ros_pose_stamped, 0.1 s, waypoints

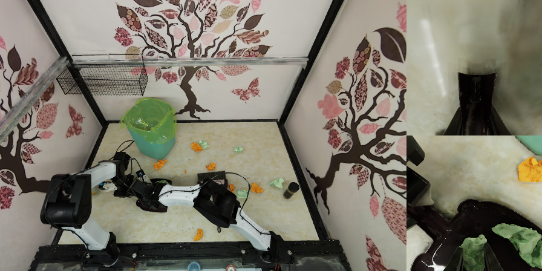R 263 200 36, 53 35 -77, 55 -84 -1, 25. L 264 299 15, 1 0 -100, 100 -6 1, 29. Camera -127 -53 901, 65 -1 -76, -2 -100 0
right_pose: {position: {x: 0.2632, y: 0.2000, z: 0.0356}, orientation: {x: -0.902, y: -0.268, z: -0.323, w: 0.099}}
right_gripper: {position: 0.0251}
left_pose: {position: {x: 0.2641, y: 0.2988, z: 0.0146}, orientation: {x: 0.728, y: 0.685, z: 0.004, w: 0.003}}
left_gripper: {position: 0.0288}

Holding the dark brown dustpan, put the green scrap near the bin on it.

right_pose: {position: {x: 0.2719, y: 0.2027, z: 0.0222}, orientation: {x: -0.904, y: -0.255, z: -0.331, w: 0.092}}
right_gripper: {position: 0.0350}
left_pose: {position: {x: 0.2637, y: 0.2989, z: 0.0139}, orientation: {x: 0.732, y: 0.681, z: 0.004, w: 0.007}}
left_gripper: {position: 0.0000}
